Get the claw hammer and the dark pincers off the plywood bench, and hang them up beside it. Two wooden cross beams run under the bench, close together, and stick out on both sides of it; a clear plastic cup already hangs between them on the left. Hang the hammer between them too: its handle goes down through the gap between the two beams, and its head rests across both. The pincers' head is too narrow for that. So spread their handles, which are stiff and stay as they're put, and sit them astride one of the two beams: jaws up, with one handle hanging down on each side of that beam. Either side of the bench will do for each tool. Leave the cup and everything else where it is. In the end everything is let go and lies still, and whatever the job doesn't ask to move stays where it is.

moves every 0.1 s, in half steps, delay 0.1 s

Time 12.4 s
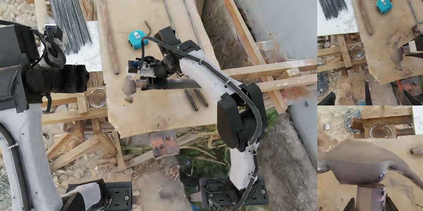C567 R479686352433574497489495599034 L439638330511582556599491493077

R486358487513494537490 L511480506509504498500
R482352490514494541490 L515478509509506496500
R483356491517494540490 L513478507509506496500
R485358491517494538490 L513478507509504498500
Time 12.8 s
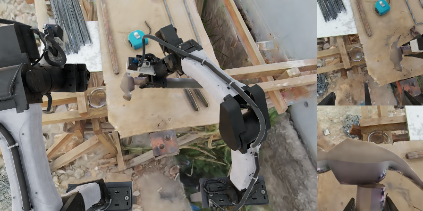C567 R478683352430571497491495599034 L440638330512582556599491492077

R480332488519496549490 L518472512513506496500
R480334488520494547490 L516472511513506496500
R485340485516494542490 L513476509511506496500
R491354482516492536490 L511478504509504498500
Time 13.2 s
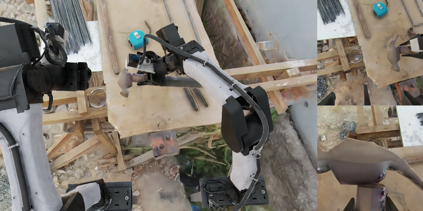C567 R477679352426567500493493599034 L441637331513581557599490491077

R485334485518494546490 L518470510511508496500
R484338487518494546490 L517470509511506496500
R489340484516492542490 L515474509511506496500
R494352477516490536490 L513480507509504498500
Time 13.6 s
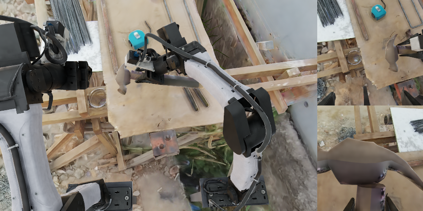C567 R476676353422563502496492600034 L441635332514580559599490490077

R492350480517490538490 L513480509509506498500
R492354480519490536490 L513480507509506498494
R494354480520490534490 L511480506509504498494
R496358479518490532490 L509480506507504497500
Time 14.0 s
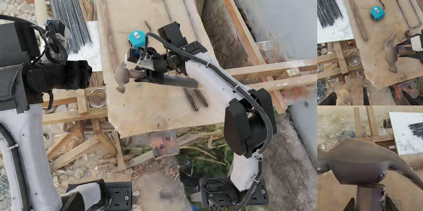C567 R475675353421561502496492600034 L442635332515579559599490489071

R487340481521492547490 L518472510511508496500
R487340481521492547490 L518472510511508496500
R493344474516492542490 L517476507511506496500
R497354471516490534490 L513480507509506496500
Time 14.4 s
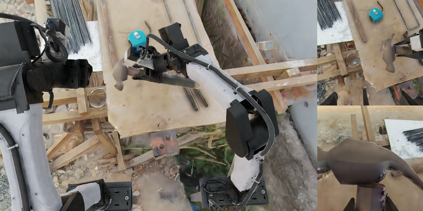C567 R474673354417555505499490600034 L443634333516578560599489488071

R499360475518488532490 L511482504507504497500
R490342480522492545490 L518474510511508494500
R490342480524490545490 L518474510511508496500
R495356471516490536490 L515478507509506496500
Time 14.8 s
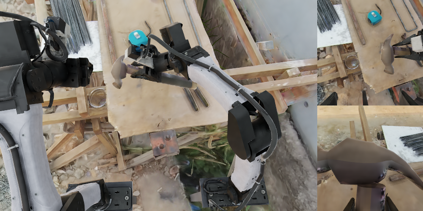C567 R472668356412547509502485599034 L444632334518576562598488486071

R492372466512490541490 L518476510509508496500
R482378476516496552490 L524468515513510494500
R481380474513498560490 L531462520518512493494
R480380466505496558490 L533460521518512491494
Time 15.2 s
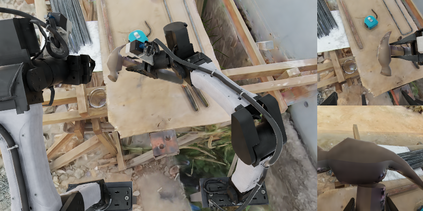C567 R470662357405527514508477597034 L446630336521573565598488482068

R480378466503496556490 L533462519516512491494
R478378467503496556490 L533460519516512491500
R473388470503498556490 L531462516516512491500
R471410480498500553490 L530464516514512490500
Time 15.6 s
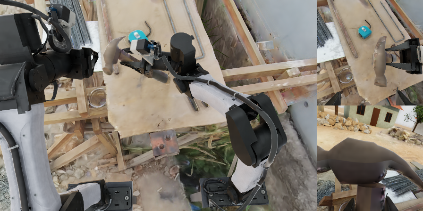C567 R467649355401496515516472595034 L450625339527567570596486476063

R473442495492504541490 L524472511512510492500
R480462508488508530490 L521476508509508494500
R488460518490514529490 L517480505507506495500
R494444521498516530490 L515482505507506497500
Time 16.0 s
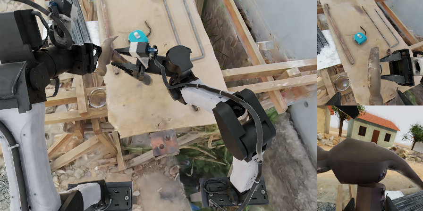C567 R462648352402482511515478596034 L452623340531564571595485473063

R494434519502516531490 L513480507507506497500
R495432517502516531490 L513480507507506497500
R497434518503516525490 L511482504507504497500
R501432516504516521490 L510484502507504497500
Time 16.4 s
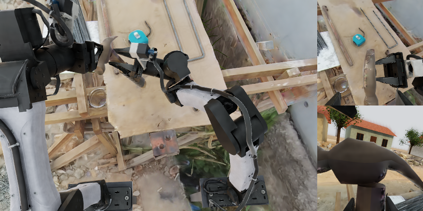C567 R461648352404475513518481597034 L453622341532562571595485471063

R505428517508516520490 L508486502505504497500
R505428515508514520490 L508488500
R506428513511514518490 L506488499
R506428513511514518490 L506488499
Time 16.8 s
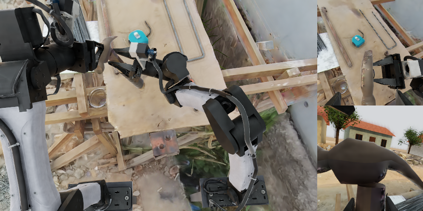C567 R460648353405474515520482596034 L454621341533562572594484471063

R506432513509512516490 L504490499
R506440509510510514490 L504494501
R507456507506508509490
R506472501503504505490
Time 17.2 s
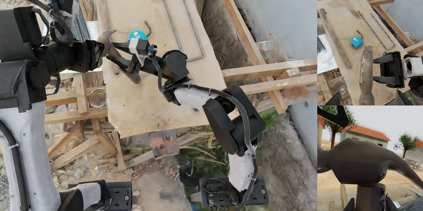C567 R460642355407468518525481595034 L454620341534561572594484470063

R505480497
R503482494
R503482494
R503484494
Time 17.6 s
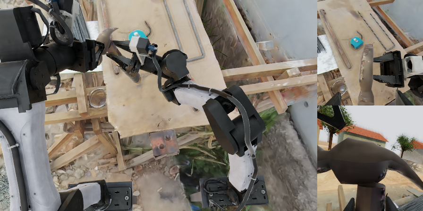C567 R461642355407468519526481595034 L454620341534560572594484469063

R503484493
R503486493
R503490494
R501496496
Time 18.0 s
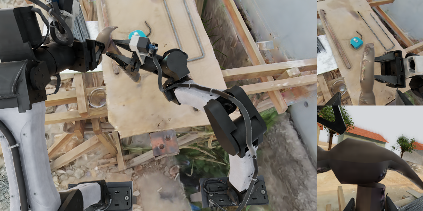C567 R461639355408466519526480594034 L454620341534560572594484469063

hold
R498506500
R498506500
R498506500
R498506500
R498506500
R498506502
R500504502
R500504502
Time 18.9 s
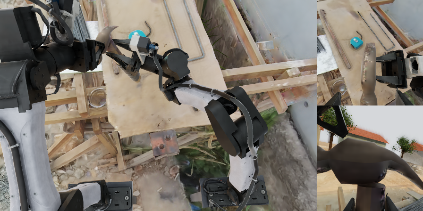C567 R461639354407467518526480594034 L454620341534560572594484469063

R500504502 L505518515507502507500
R500504502 L510532531510502514500
R500504502 L508546520501500515500
L501546515498498512500
R500504502 L497534516498496510500
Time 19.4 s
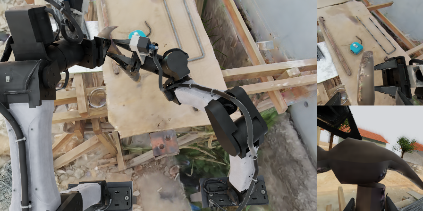C567 R461639354407467518526480594034 L458623347534557575593489466063

R500504502 L497534514497496507500
L497530507497496506500
L496534509495496505500
L496534509493496505500
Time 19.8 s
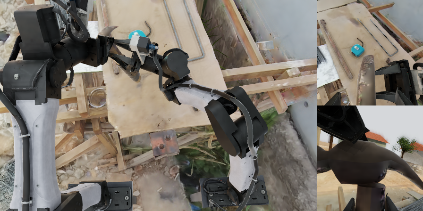C567 R461639354407467518526480594034 L459624350533556576593491465063

L496532511493496503500
L495538513493494503500
L495540515491494502500
L497542514491496504500
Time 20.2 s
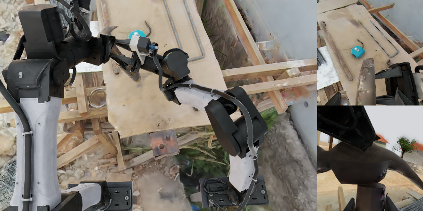C567 R461639354407467518526480594034 L459625352533556576593492465063

L494536509491496502500
L493532505491496502500
L491528502491496502500
L492528500493496503500
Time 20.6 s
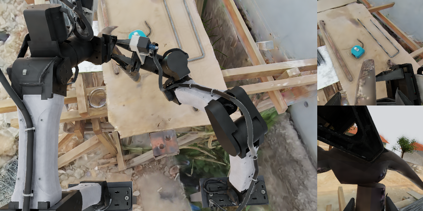C567 R461639354407467518526480594034 L460626353533556576593492465063

L492526500493496503500
L492526500493496503500
L492518498495496503500
L494514499
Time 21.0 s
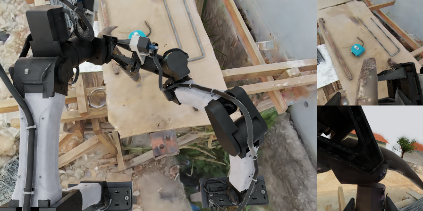C567 R461639354407467518526480594034 L459629353532558575594491466063

L496508499
hold
hold
hold
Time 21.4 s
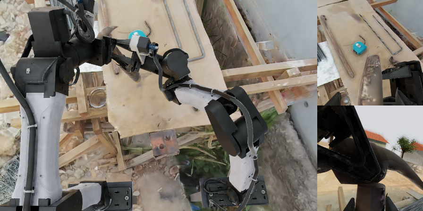C567 R461639354407467518526480594034 L459630353531559575594492468063

hold
L500498498
L501496496
L500496498
L500496498
L500496498
L500496498
L500496498500500500460
L500496498500500500460
L500496498500500500460
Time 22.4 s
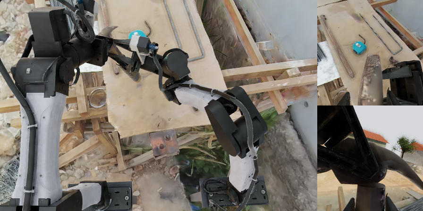C567 R461639354407467518526480594034 L459630353532559574594491467028

L496496499502498500473
L496496499502498500473
L496496499500500500473
R500502500500500500519 L498496500
R500502500500500500519 L500496498
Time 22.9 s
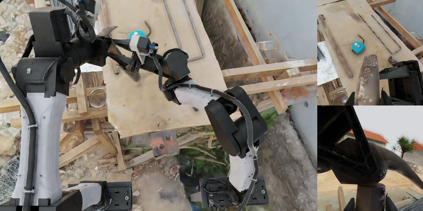C567 R461639354408466518526479594035 L459631353532559574594491467027

R500502500500500500516 L500496500
R497518504 L504490503
R497516504 L504490503
R497516504 L504490503
R514522501 L504490503
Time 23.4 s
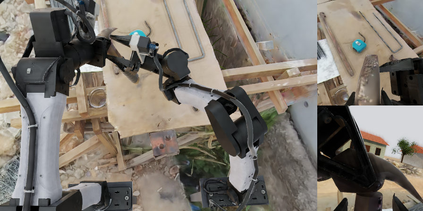C567 R461637354408465517526478594051 L459631352530561573594492468027

R531528496 L504490503
R555540488495500495500 L500490502
R576552484493500493500 L496490501502500498490
R569550483491498492500 L494484501
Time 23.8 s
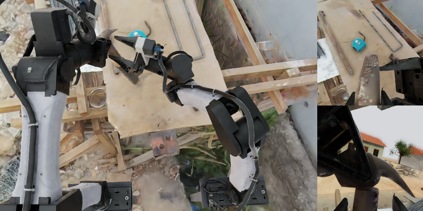C567 R468638354410462520530477593051 L459633353530562572594491468027

R559564479481500484495 L476480499504494499490
R556576476472502476495 L457480500504492501490
R558578476469506472493 L433480499502486502490
R557572478471510470495 L420474503502486502490
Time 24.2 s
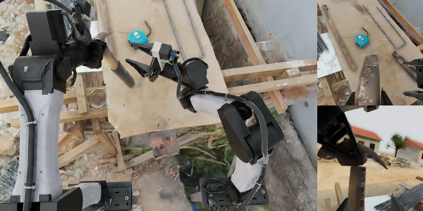C567 R478645353409472529534486593044 L452636352526566571596491474027

R541562479478508475500 L438466502506490501490
R540562481480510476495 L440462503508492502490
R546572484477512473495 L439464500506492501490
R543568486478512475500 L443466501506492501490
